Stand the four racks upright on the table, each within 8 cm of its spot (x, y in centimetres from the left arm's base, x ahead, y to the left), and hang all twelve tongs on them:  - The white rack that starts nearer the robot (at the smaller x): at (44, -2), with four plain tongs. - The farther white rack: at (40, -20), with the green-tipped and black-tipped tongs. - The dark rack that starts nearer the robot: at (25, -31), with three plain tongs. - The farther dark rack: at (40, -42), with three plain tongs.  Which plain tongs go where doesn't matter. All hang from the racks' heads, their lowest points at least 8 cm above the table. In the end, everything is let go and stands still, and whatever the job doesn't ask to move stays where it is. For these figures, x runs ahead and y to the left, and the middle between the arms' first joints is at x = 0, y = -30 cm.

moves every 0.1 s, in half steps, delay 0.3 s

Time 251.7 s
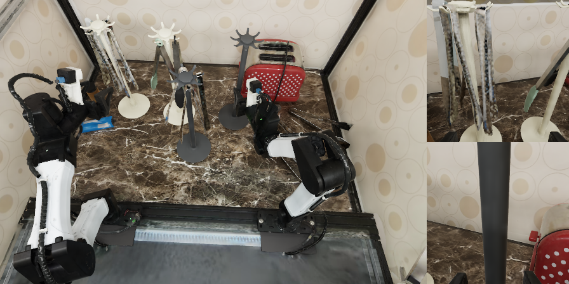C561 R529664393467496594594500533046 L420638370528513595596503472073

R532584479447494467500
R532588477444492468495
R534584474442492466495
R536584465441490468495
R537582460441490468500
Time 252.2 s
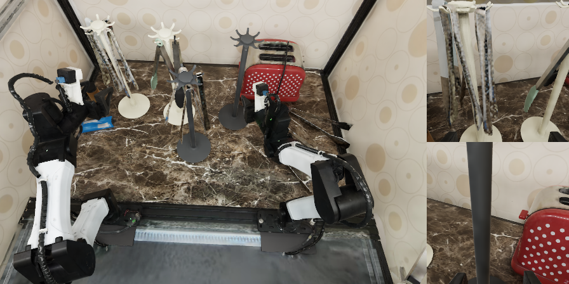C561 R536666388467511594594495534046 L420638370528513595596503472073

R540582453441490471500
R541580449441488471500
R545576444441488471500
R545570441443488472500
R546568437442488474494
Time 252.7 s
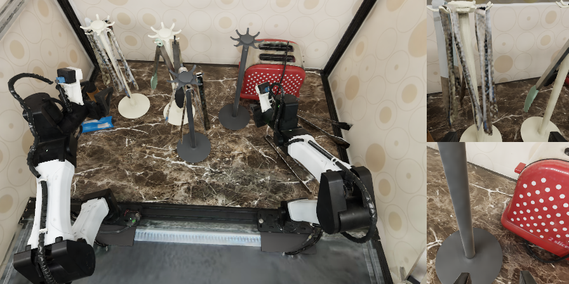C561 R545675384470546584591488539040 L420638370528513595596503472073

R547572432439488474494
R548574431437488473495
R549572426436486474500
R550566425438486475500
R554562423438488475500
